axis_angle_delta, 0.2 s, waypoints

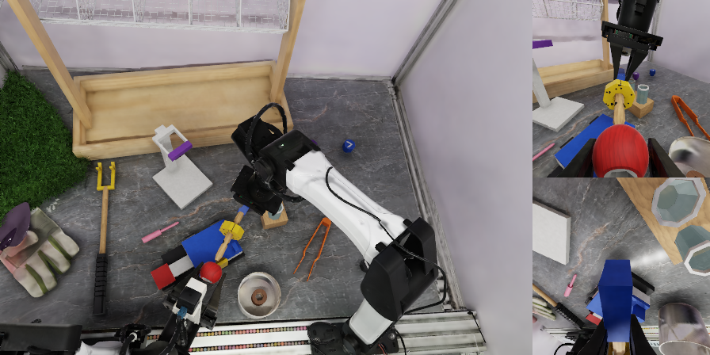R 282 -62 134, -2 27 -96, -47 -86 -23, 17. L 135 16 136, 88 -47 -6, -47 -88 0, 43. Camera 5 -6 865, 42 -13 -90, -6 -99 11

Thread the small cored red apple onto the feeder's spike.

right position: 0.0 0.0 0.0; gripper: 0.0
left position: 0.6 -0.3 -0.3; rotation: 0.92 -0.07 0.40 0.5; gripper: 3.7
